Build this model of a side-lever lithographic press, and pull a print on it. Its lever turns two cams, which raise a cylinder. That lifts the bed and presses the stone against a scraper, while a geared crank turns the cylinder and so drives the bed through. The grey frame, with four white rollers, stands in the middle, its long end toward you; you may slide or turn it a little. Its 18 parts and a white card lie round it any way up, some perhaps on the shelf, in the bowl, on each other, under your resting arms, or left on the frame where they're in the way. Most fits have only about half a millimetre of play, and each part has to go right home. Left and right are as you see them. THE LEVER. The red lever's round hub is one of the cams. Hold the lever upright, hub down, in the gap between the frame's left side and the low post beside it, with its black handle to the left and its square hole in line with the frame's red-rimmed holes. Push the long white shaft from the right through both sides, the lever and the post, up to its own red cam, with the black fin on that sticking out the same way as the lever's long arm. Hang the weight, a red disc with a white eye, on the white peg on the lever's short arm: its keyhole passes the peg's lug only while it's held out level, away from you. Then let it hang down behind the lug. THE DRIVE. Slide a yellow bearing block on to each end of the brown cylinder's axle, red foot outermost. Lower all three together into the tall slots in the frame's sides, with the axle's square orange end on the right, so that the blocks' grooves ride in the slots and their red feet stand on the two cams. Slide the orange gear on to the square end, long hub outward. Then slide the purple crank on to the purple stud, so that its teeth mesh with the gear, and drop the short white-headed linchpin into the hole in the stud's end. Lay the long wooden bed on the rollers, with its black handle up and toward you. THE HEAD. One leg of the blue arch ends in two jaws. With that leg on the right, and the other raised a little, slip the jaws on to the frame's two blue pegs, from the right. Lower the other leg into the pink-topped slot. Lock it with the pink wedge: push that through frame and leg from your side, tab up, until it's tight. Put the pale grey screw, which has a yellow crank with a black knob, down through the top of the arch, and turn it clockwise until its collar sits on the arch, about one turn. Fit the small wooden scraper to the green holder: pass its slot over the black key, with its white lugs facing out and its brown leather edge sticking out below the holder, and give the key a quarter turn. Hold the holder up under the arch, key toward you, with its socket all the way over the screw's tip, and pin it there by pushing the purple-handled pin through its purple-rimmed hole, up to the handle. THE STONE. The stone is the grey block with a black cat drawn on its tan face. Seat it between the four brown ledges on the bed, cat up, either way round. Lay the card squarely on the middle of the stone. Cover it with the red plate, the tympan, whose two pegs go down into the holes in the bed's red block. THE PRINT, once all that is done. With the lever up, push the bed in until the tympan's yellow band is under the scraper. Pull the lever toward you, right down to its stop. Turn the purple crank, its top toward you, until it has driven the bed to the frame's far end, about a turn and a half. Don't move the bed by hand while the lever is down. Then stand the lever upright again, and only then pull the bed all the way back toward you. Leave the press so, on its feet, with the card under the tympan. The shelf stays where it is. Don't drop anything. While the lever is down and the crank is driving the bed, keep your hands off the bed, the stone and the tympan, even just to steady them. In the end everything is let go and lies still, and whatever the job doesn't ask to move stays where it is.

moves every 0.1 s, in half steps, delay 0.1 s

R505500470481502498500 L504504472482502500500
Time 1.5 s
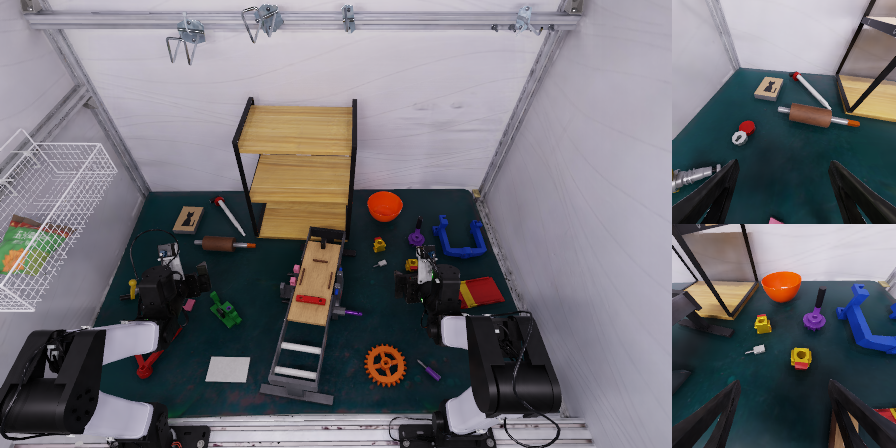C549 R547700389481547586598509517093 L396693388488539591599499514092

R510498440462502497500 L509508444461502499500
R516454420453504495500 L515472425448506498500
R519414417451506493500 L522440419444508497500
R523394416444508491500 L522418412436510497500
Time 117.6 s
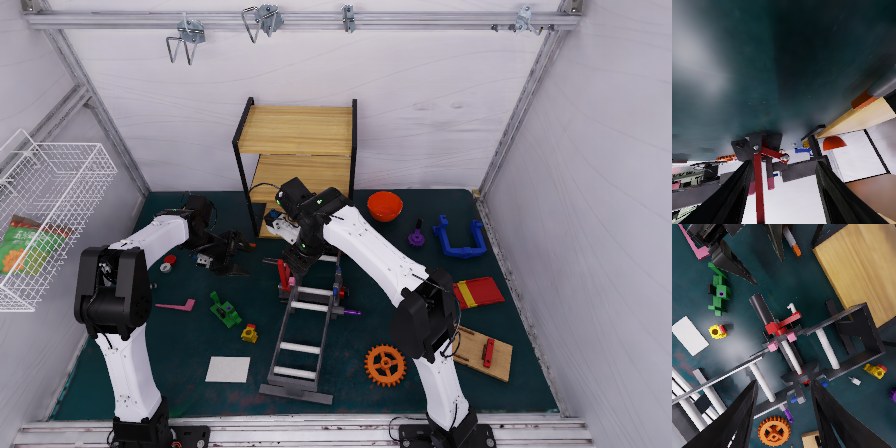C549 R480671380475594522564499577057 L431701398552583519504475597065

R626444599521548518500 L346492606548470589500
R624448606525548519500 L356484602547472584500
R614458600526546516500 L386482581536478565500
R607462596528542516500 L409480565529482553500
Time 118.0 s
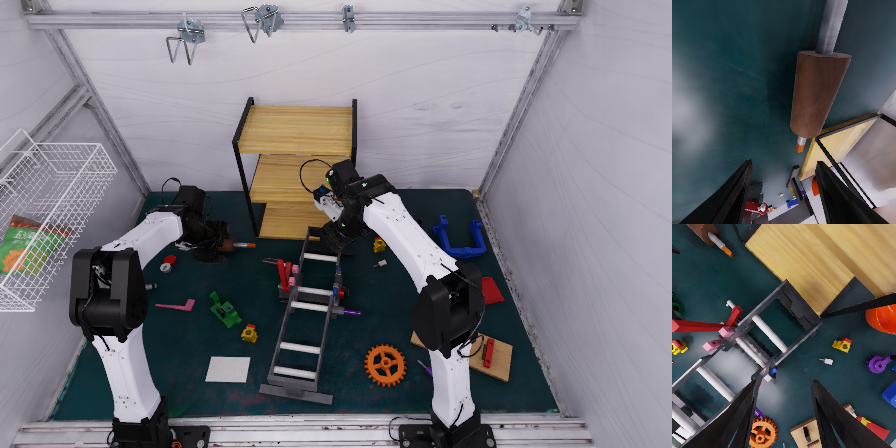C549 R502672395479593530581500558057 L413701410516591539506459591065

R593472589528538516500 L439492547520488532500
R588482586530536515500 L464504537513494520500
R576492579530532513500 L476508528509496512500
R563498575530528513500 L480510521505496511500
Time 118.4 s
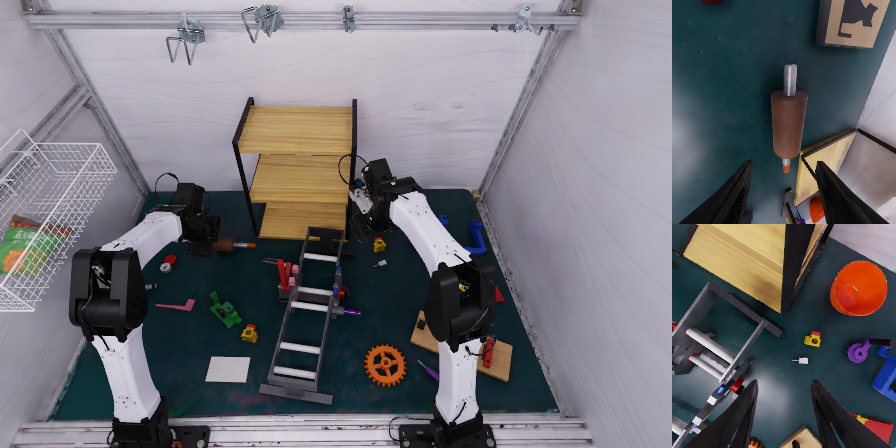C549 R519681406483592536591500542057 L408700413506589545507454589065

R550506570531522511500 L482510519504496509500
R541518570531520511500 L481512517502498510500
R535540560527518508500 L483512516502498510500
R527552553525516509500 L483512516502498508500
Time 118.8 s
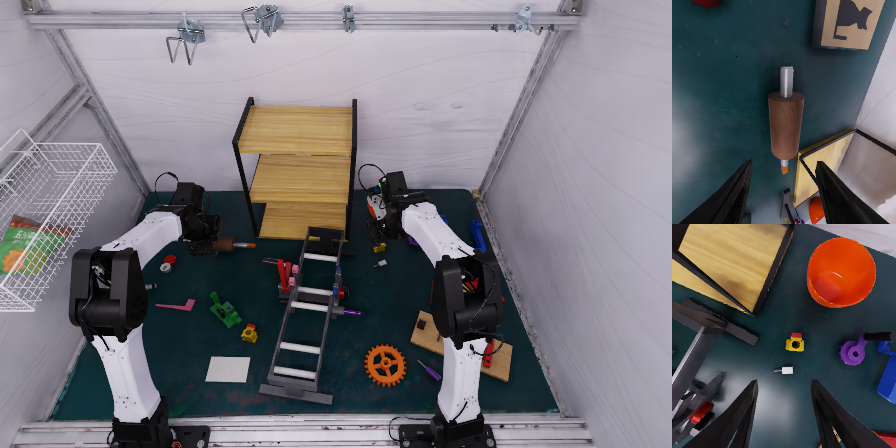C549 R528694411485589542595500532057 L407700414505589546508454588065

R518548543518512506500 L485512514502498508500
R512544534514508505500 L488510509
R506518534514506505500 L493506506
R502502533513506503500 L497500503
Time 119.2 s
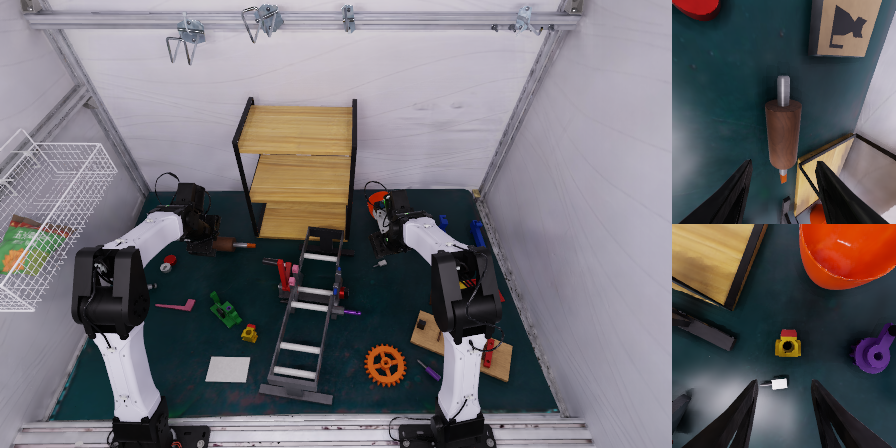C549 R530706411486590542595501530057 L406701416502588547508453588065

R500484533513506503500
R499476531513506503500
R500472527511506504500
R500470525511504504500
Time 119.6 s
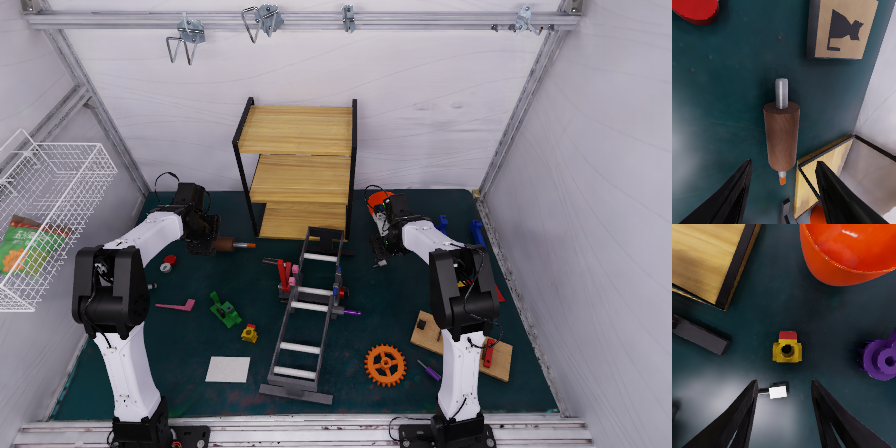C549 R530708413486589543595501530057 L406701416502588547509453588065

R500472525511504504500
R500472525511504504500
R499472523511504504500
R501474520509504502500
R500478516507502503500
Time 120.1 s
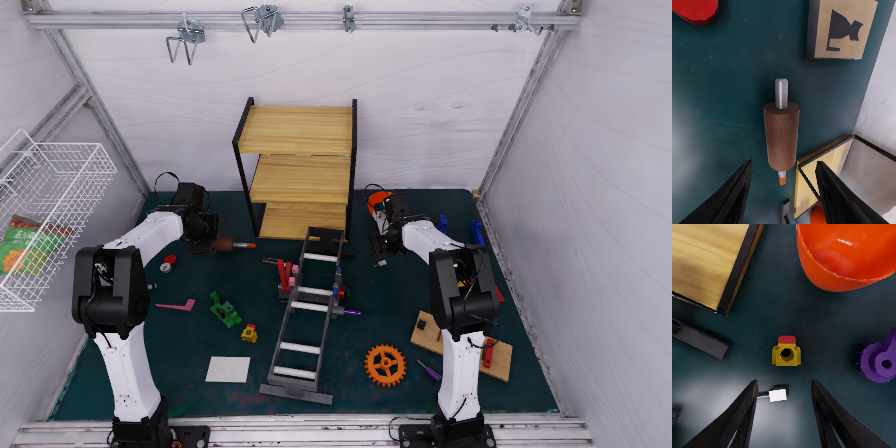C549 R530706414485588545596501529057 L406701416502588547509453588065

R500484510
R503492503
hold
hold
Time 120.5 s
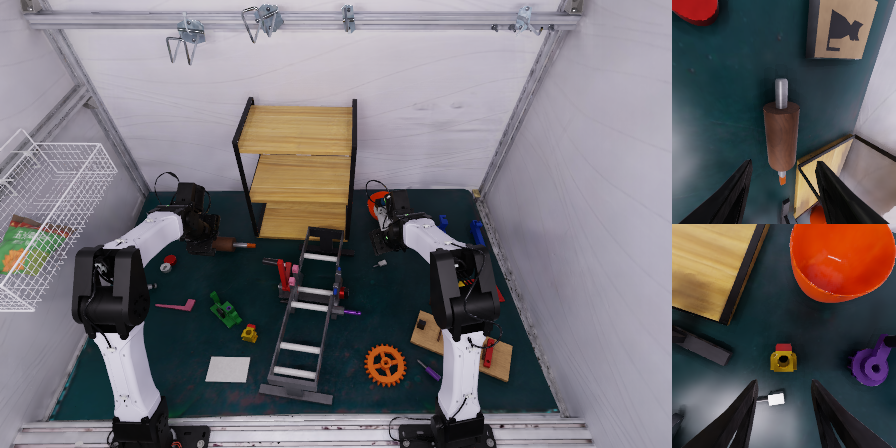C549 R530705416485587547596501528057 L406701416502588547509453588065

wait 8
R493516512502500500500 L502514508500500498500
R488534528506498501500 L504528518499500496500
R485552532504498501500 L503540522
R485568532500498500500 L502544526501500496500
R487556522 L502538524
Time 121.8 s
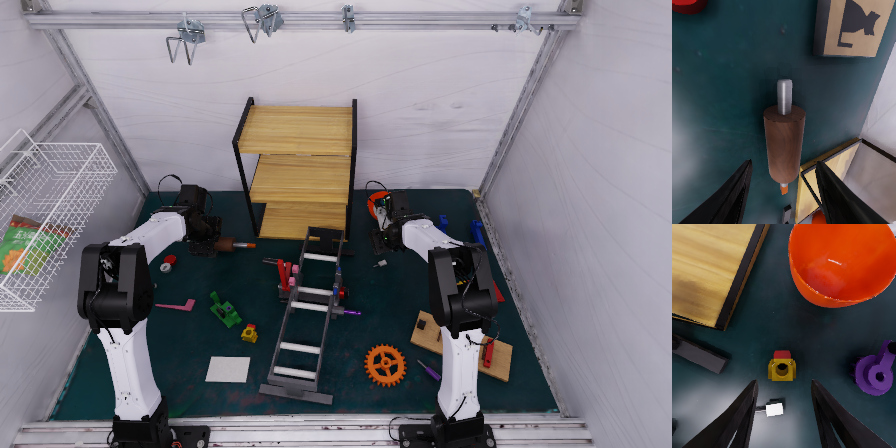C549 R530709419485587548596501528057 L406707417503590544508456589065

R491532514 L502530524503500497500
R493512512 L503516520
R491508513 L502504516
R492510510 L501496512
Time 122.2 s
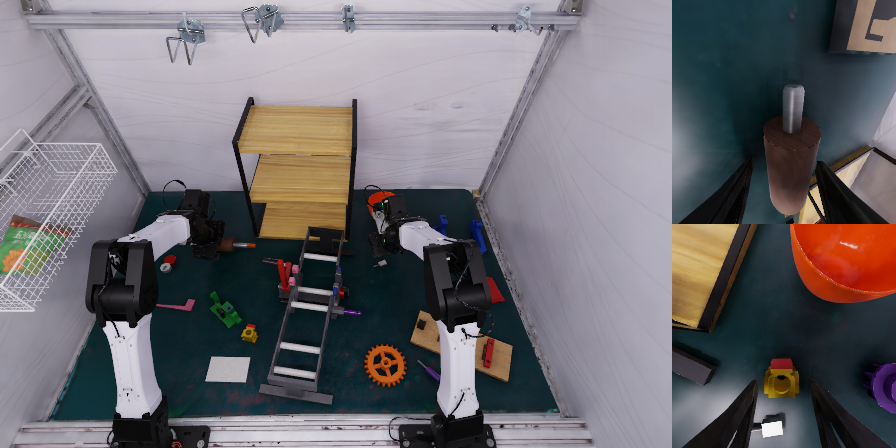C549 R530712420485587548596501528057 L406712419504590544508456589065

R492512508 L502494510
R493514506 L502496508
R494514501 L501498506
R494508499 L501500504
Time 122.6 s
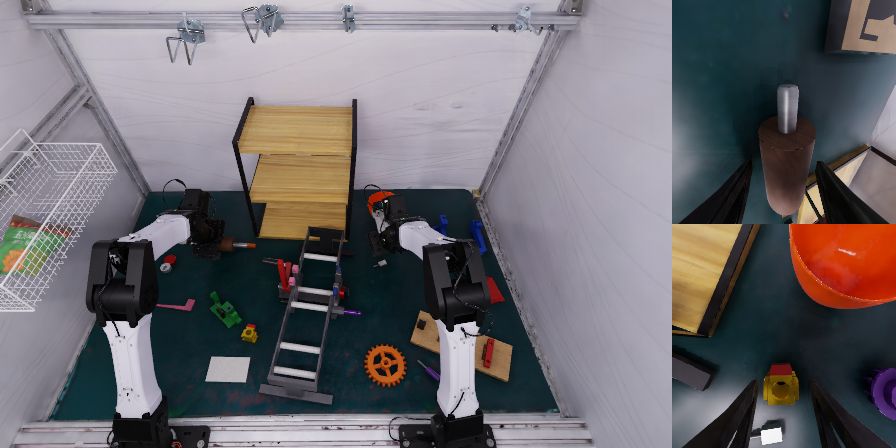C549 R529713421485586548596501528057 L406711420504589545508455589065

R496502499
hold
hold
hold
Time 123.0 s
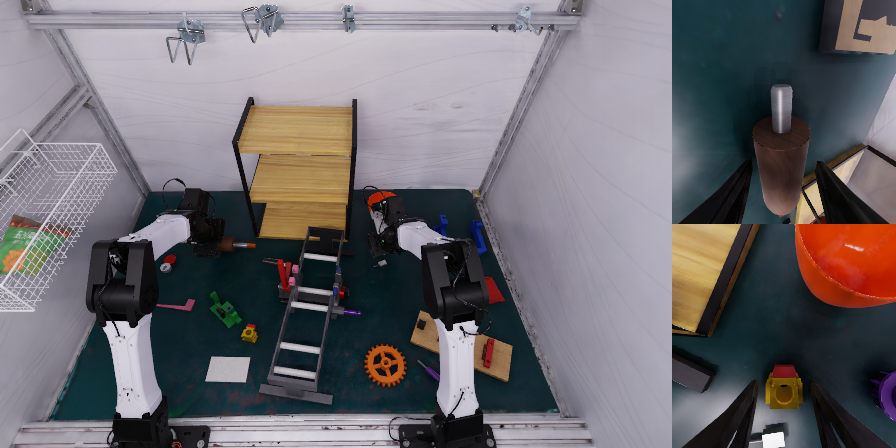C549 R529713421485586548596501529057 L406711421504589546508454588065

L499504496
L499504496
L499502496
L499502496
R500500500500500500460 L499502496498500500460
R500500498500500500460 L499502496498500500460
R500500498500500500463 L499504496498500500460
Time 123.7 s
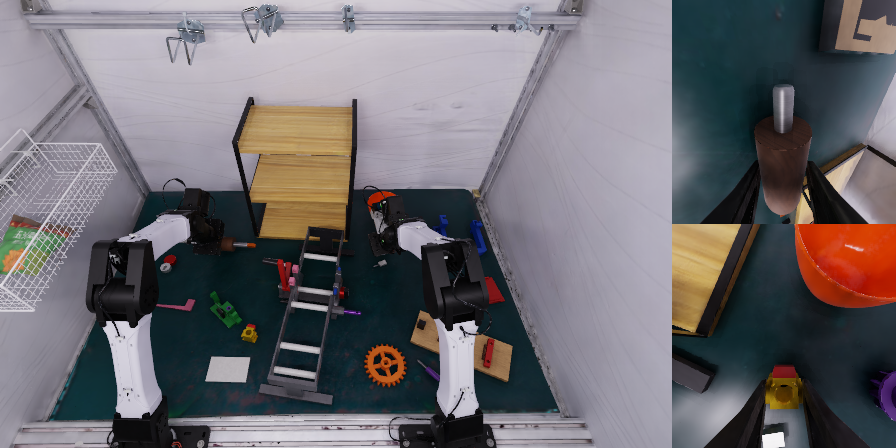C549 R529713421485586548596501529035 L406711421504589546508454588043

R500500498498500500466 L500502498498500500460
R500500498498500500466 L500502498498500500460
R500500498498500500466 L500502498498500500460
hold
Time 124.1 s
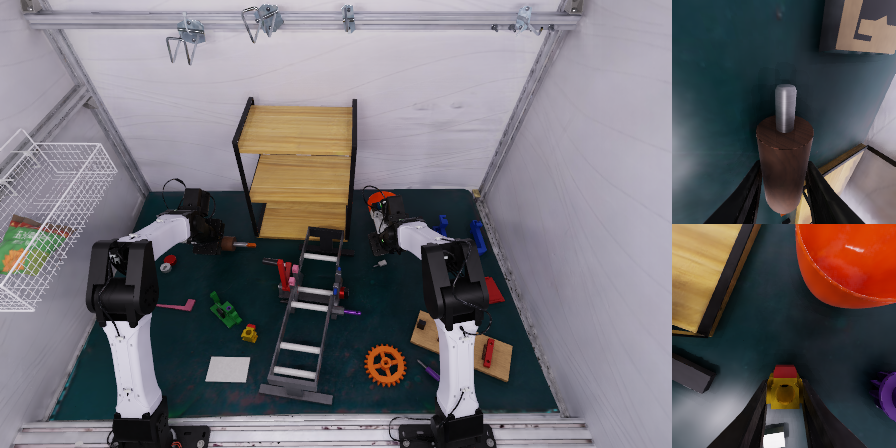C549 R529713421485586548596501529035 L406711421504589546508454588043

hold
hold
hold
hold
hold
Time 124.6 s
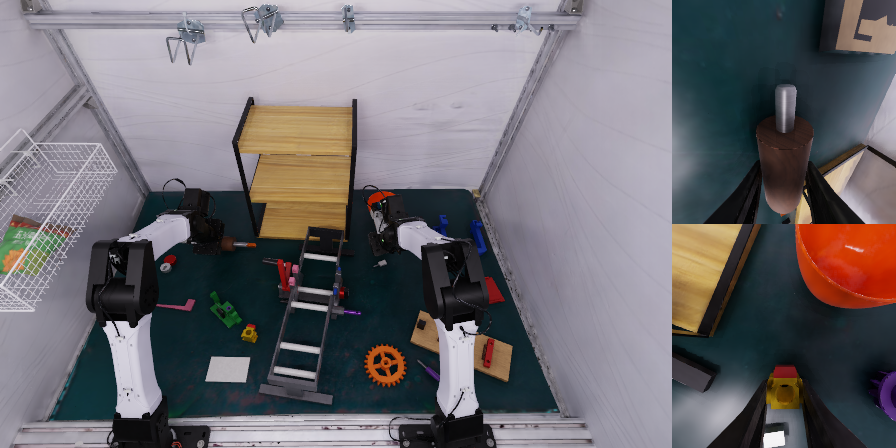C549 R529713421485587548596501529035 L406711421504589546508454588043

hold
hold
hold
R500494500 L500478490496500501490
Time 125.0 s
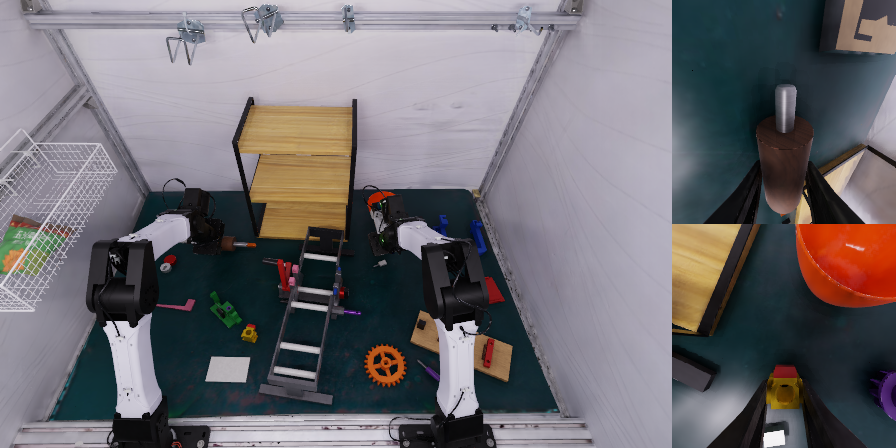C549 R529713421485587547596501529035 L406711421504589545508454589043

R500488500 L500454482492500500490
R500488500 L501424485
R500490500 L499398496
R500492500 L500384510510500500490
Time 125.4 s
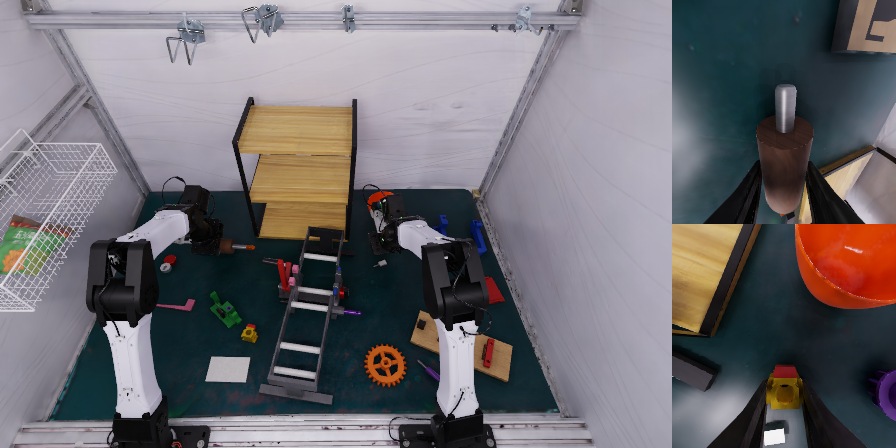C549 R529713421485587547596501529035 L406707417504592538508462592043

R500492500 L499384515515498501490
R500492500 L513378509523496501490
R500494500 L529362508533496500490
R500494502 L547342499545494500490
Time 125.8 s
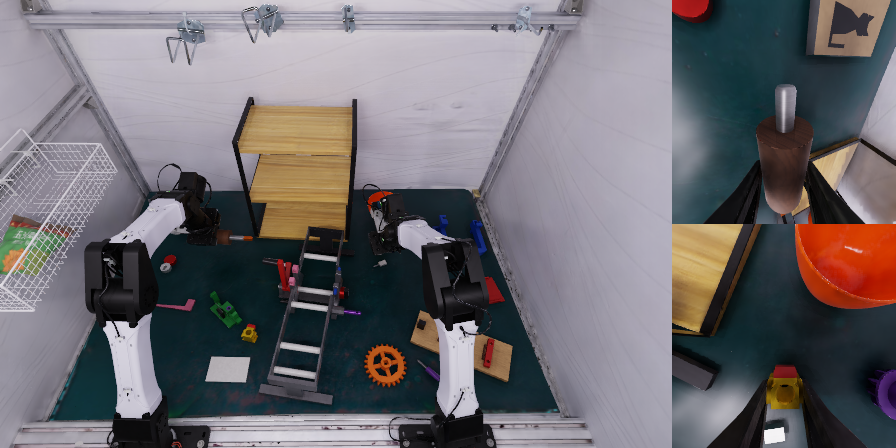C549 R529712421485587547596501529035 L406697418503592540507460591043

R500494502 L564330493555492499490
R500494498 L583338478565490497490
R499496496500500500490 L592348474573488495490
R499486488494506508490 L601362466577486494490
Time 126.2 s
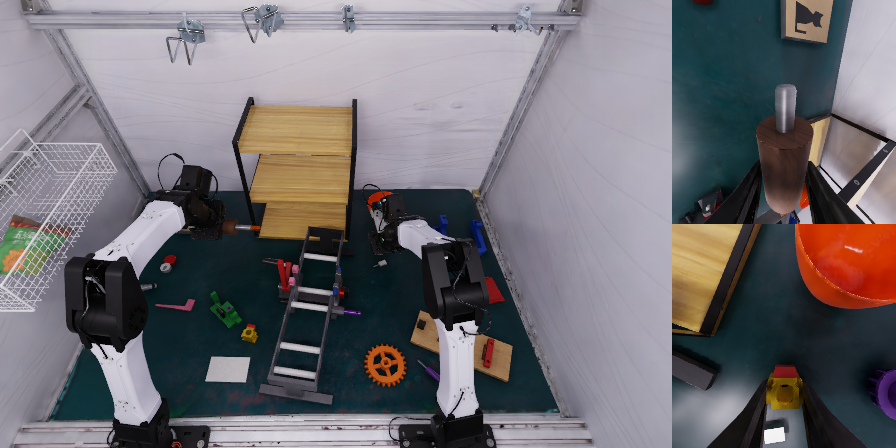C549 R529712421485587547596501529035 L419681411502582556507444582043

R499472480489510513490 L603366465583484493490
R496460464480520527490 L604368463586482492490
R491450455474528539490 L601368459588480489490
R485444438465538551490 L601364458589480485490
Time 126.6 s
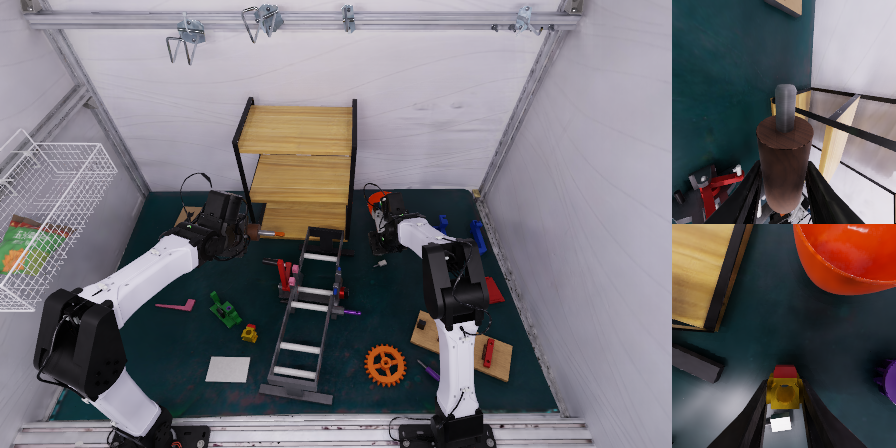C549 R527711416481590540597511521035 L439673399501565576509424564043

R487442429459548559490 L598362452590478481490
R487442421451554563490 L596364446591478476490
R484444415445556564490 L595364440591478474490
R481442410441556563490 L593376433589478469490
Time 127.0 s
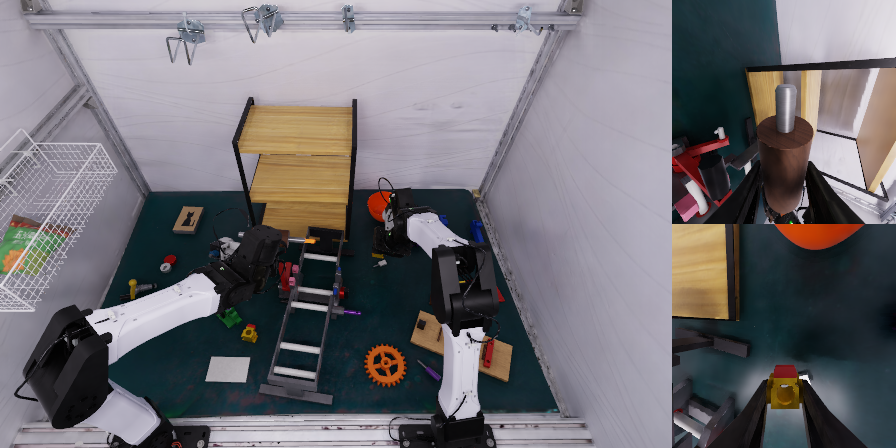C549 R527705407466590528592538492035 L459666388502537593509407537043

R478438409437556562490 L592386427584480466490
R478432407434558561490 L582436431571482469490
R478426407432558559490 L571476434559484474490
R479420410429558558490 L542506453541488480490
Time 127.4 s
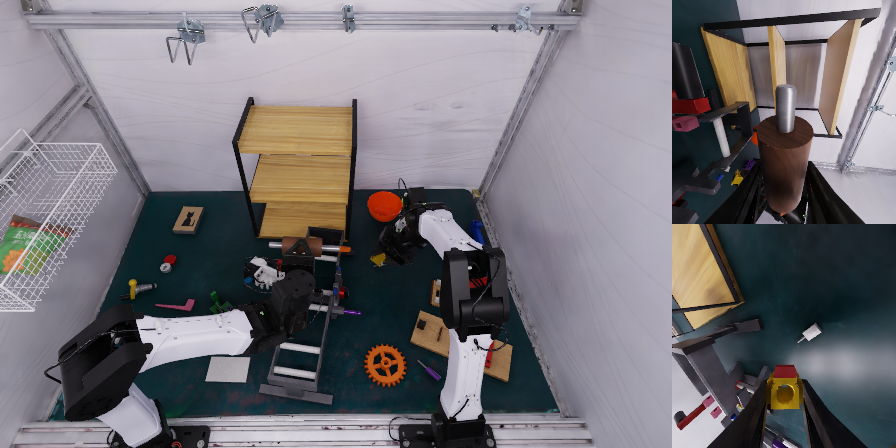C549 R525697396448584516572552454035 L479665377503507600506400506043

R479420410427556556490 L523520466525494486490
R479418412423556557490 L501490479519496483490
R478414415423554555490 L491466490516496480490
R479408419420554554490 L490454492514496480490
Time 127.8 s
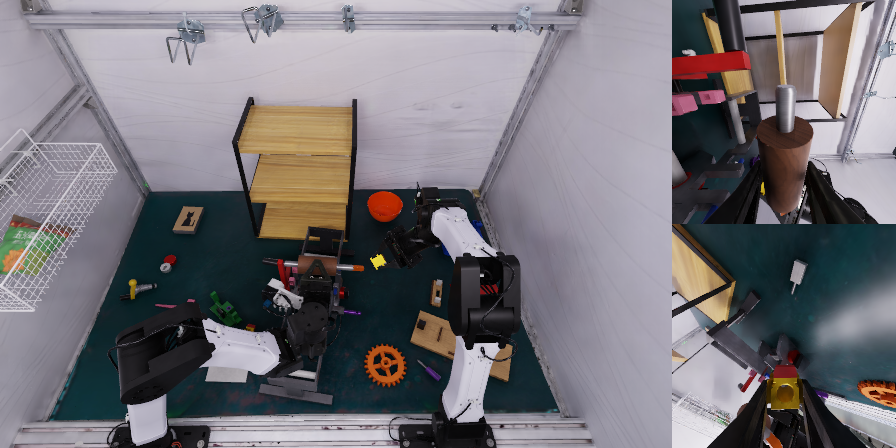C549 R523687387432573507541546421035 L483672373501500600508400500043

R479406421420552554490 L492458492512498481490
R483410428424546551490 L494464491509500486490
R485416436429542548490 L494468493509500486490
R486432448443534538490 L495472495507500488490
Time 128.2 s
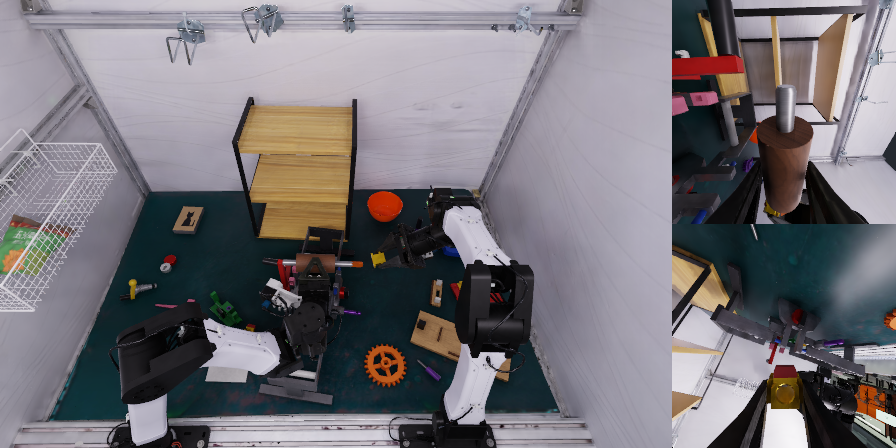C549 R521674378419558504510521403035 L482670373500497600504400497043

R484444459454526531490 L497476495505500488490
R478464466470514521490 L499480496504502493490
R470478470481506515490 L499486496
R475488473488502511490 L499488496
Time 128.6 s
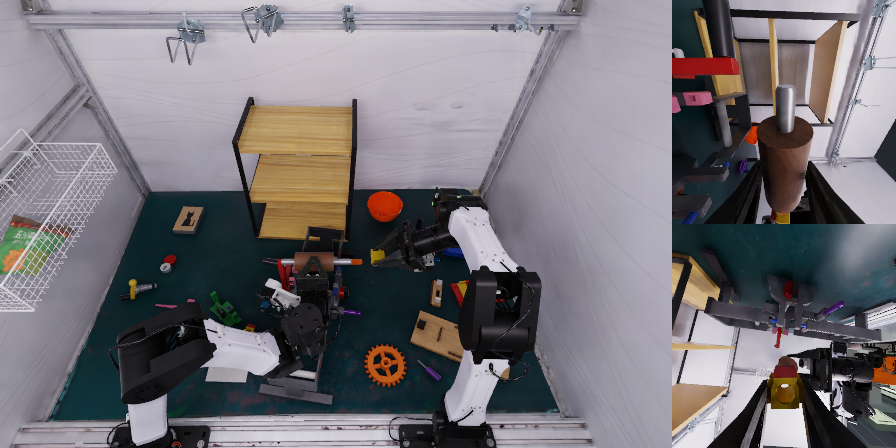C549 R520670376416553505501510401035 L482669373499495600501400495043

R482488477492500510490 L501490498
R490488482494500510490 L502494500
R492488483496500509490
R492488483496500509490
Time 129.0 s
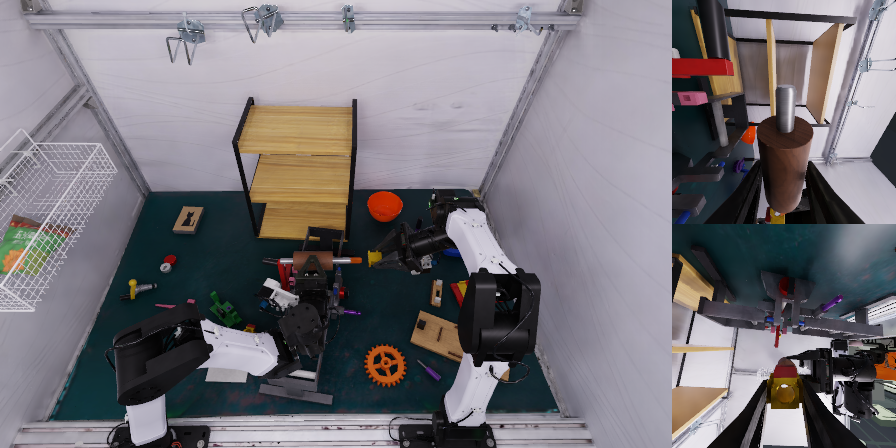C549 R518670375415553504501508400035 L482667373499494600500400495043

R492488483496500509490
R494490485496500507490
R496492491497500505490
R498496492
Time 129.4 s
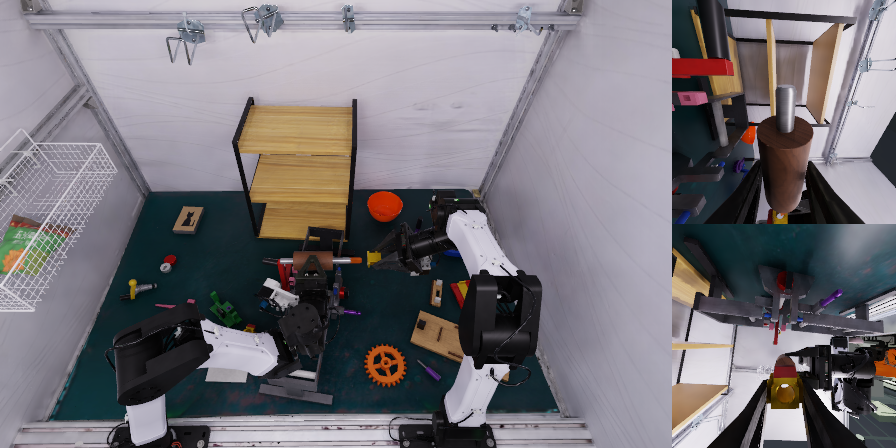C549 R517669374414550504501508400035 L482667373499494600500400494043

R499500494
R499502496
hold
hold
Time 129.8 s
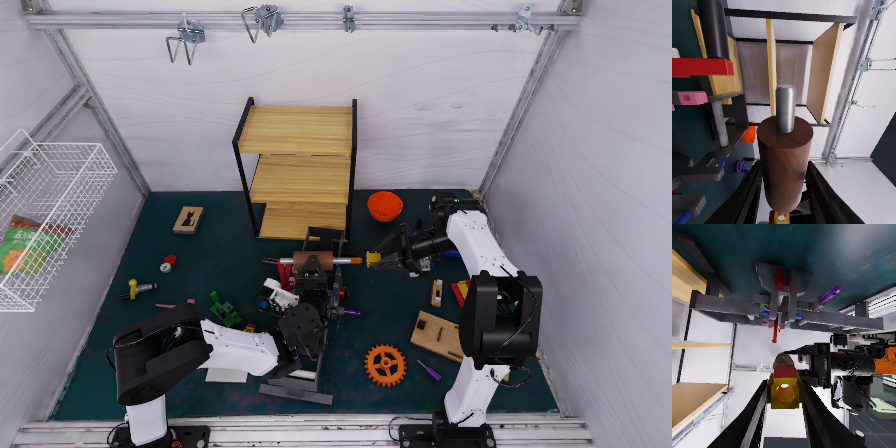C549 R517668374413550503500507400035 L482667373500495600500400495043

hold
R492500502
R484498504500502500490
R477498506
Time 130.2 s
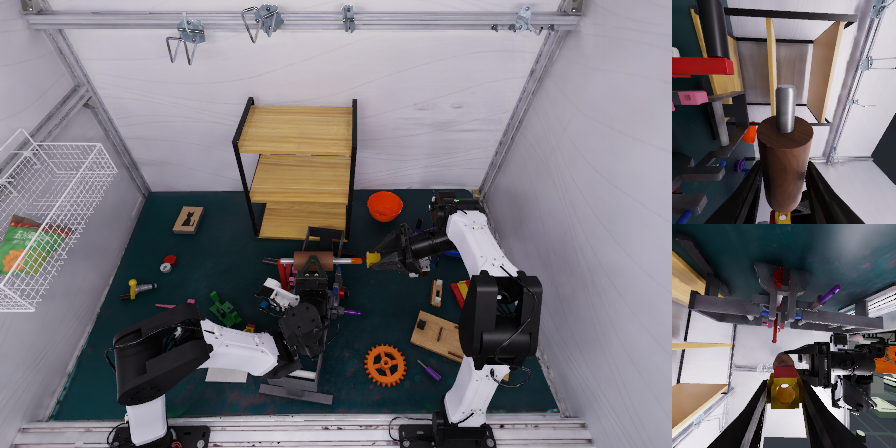C549 R516668373413550502500506400035 L482667373500495600501400495043

R475498508
R477498507
R477500506504500501490
R484500504
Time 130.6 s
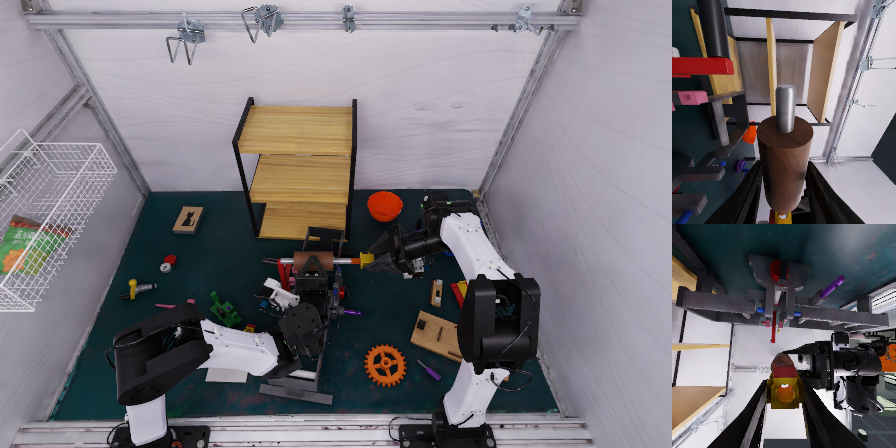C549 R513668373413550503500505400035 L482667373500495600501400495043

R488498503
R495498503
R497498503
R497498503
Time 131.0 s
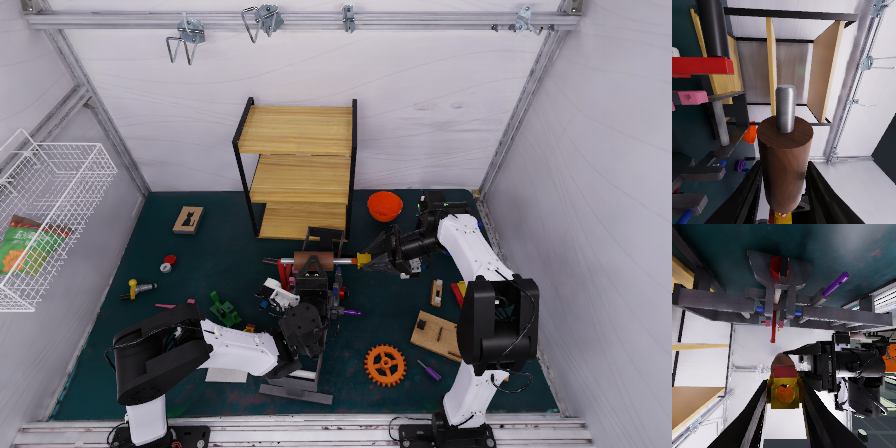C549 R512669373413550503500505400035 L482667373500495600501400495043

R497498503
hold
hold
hold
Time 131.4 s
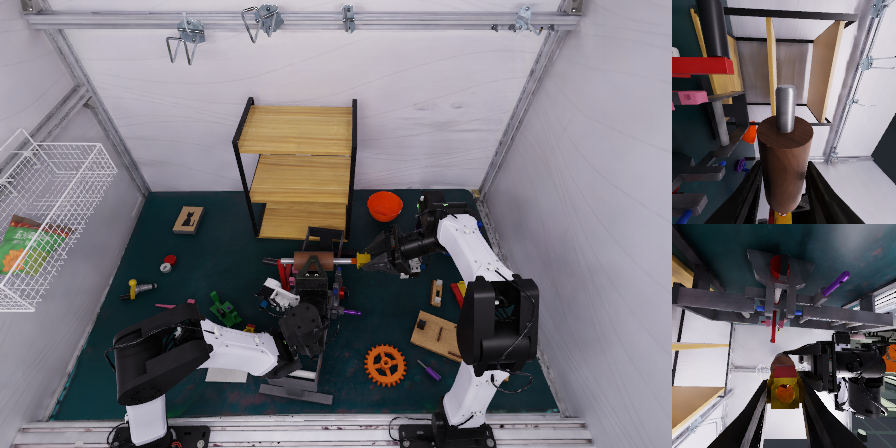C549 R511668373413549503500506400035 L482667373500495600501400495043

hold
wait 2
R490500502500502500490
R481498505 L502502500
R473498506 L506500499500504500490
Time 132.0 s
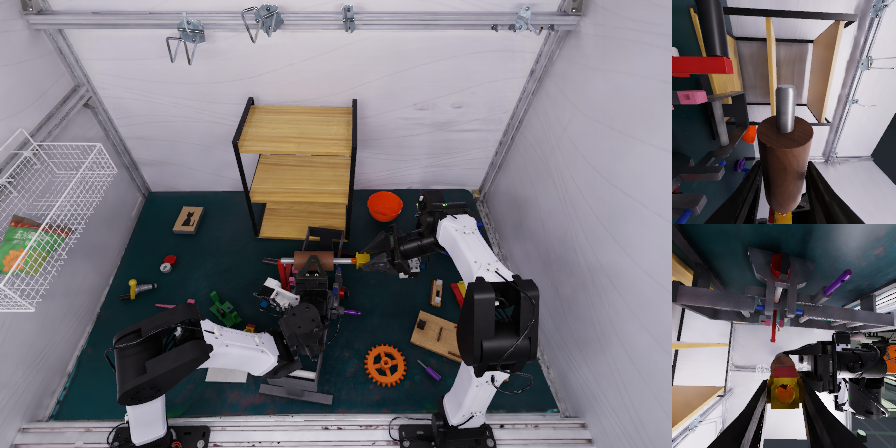C549 R509668373413549503500506400035 L482667373500495600500400495043

R469498507502504500490 L510500498
R469500507 L510502498
R469500507 L508502498
R469500509502504500490 L506502499
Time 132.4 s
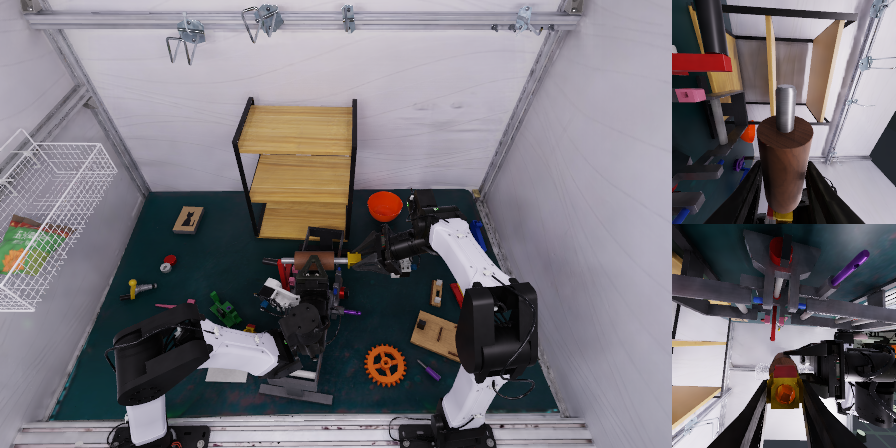C549 R504667373413549503500507400035 L483667372501494600500400494043

R470502511 L506504499
R473504506 L504504499
R472504503503502497490 L504504499
R480504503 L504504499
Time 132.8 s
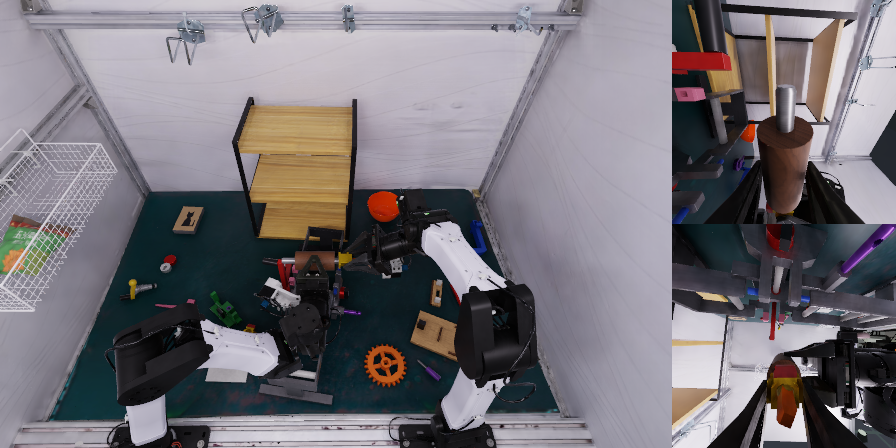C549 R499668372413548504500508400035 L483667372501495600500400495043

R488504503 L504504501
R497504503 L504504501
R497504503 L504502501
R499504502 L504502501
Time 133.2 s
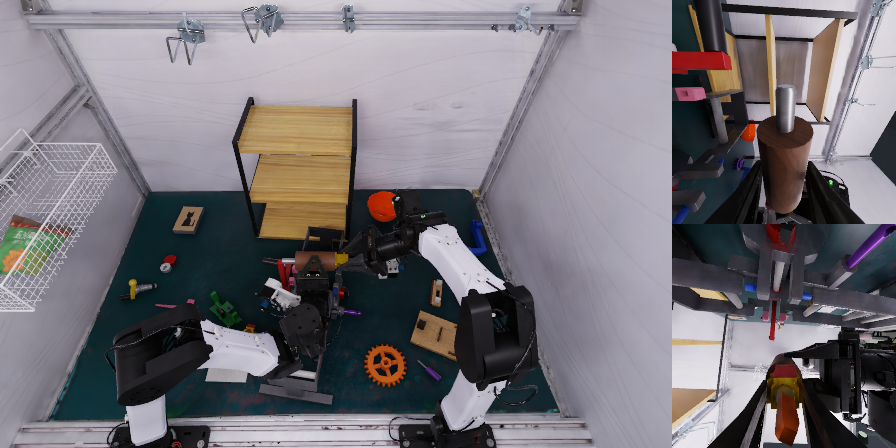C549 R498668372413548504499507400035 L483667372501495600500400495043

R499504502 L504502501
R499502504 L504502501
R499502502 L504502501
R499502502
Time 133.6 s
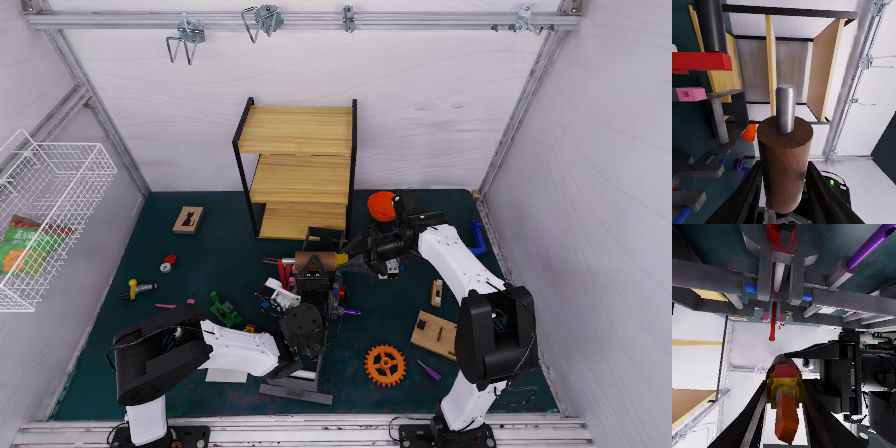C549 R498668373413549505499508400035 L483667372501495600501400495043

hold
L504502499
L504502499
L504502499
R500502500500500500532 L502500500
R500500500500500498532 L500500500500500500490
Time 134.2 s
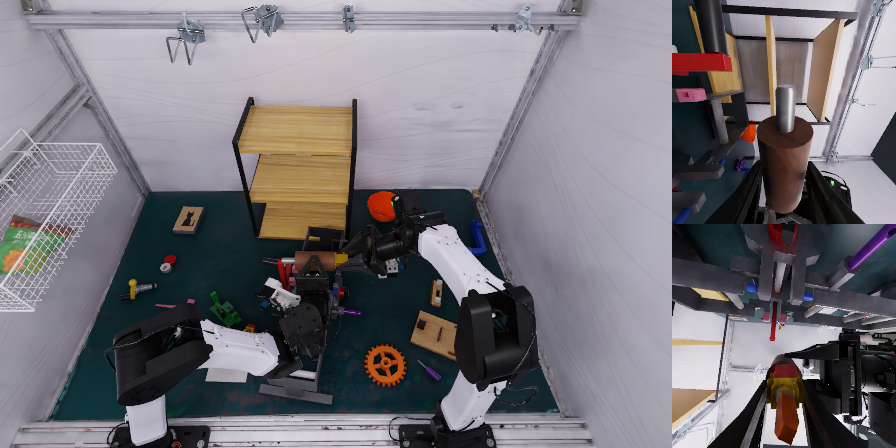C549 R498668373413549505499508400038 L483667372501495600501400495043

R500500500500500498528
R505500503 L492502500500494500490
R508500506 L488502501500492500490
R507500504 L485502499500490500490
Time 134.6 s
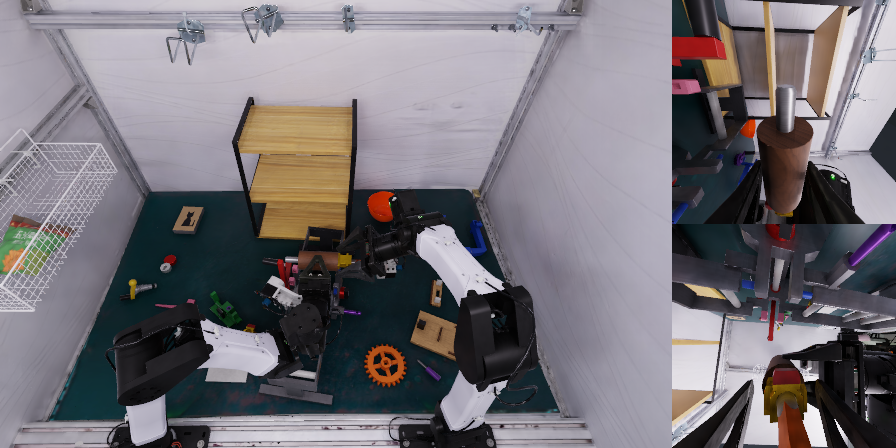C549 R497668372413549504500509400065 L485667373505495600501400495043

R507500504 L485500499500490498490
R505500503 L485498499500492498490
R503500503 L490498500500494498490
R503498503 L494498499
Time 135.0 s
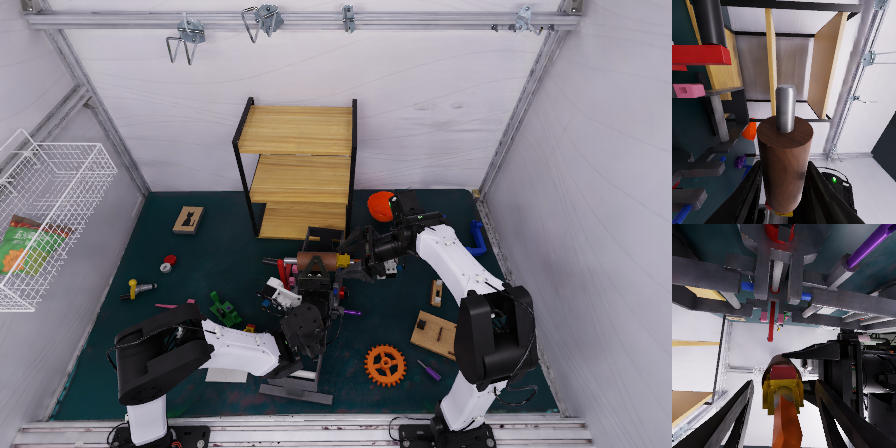C549 R497668372413550504500508400065 L483668373502495600501400495043

R503498503 L496498499
R503498503
hold
hold
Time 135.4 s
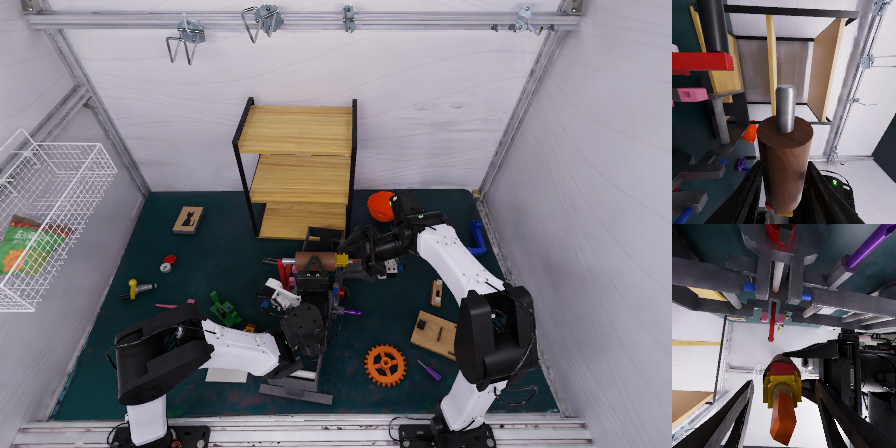C549 R498668372413550504500508400065 L483668373501495600501400495043

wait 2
R509500494
R518498490498498500500
R532474486506492499500
R539450484516484500500
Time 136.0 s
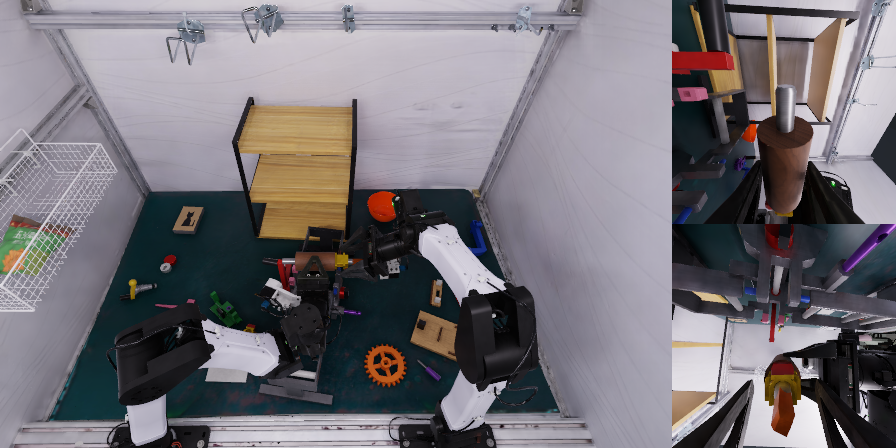C549 R500668372414551505499507400065 L483668372501495600500400495043

R530430489541472500465
R520430487558460503465
R507446486574450501482
R502458489587444502500
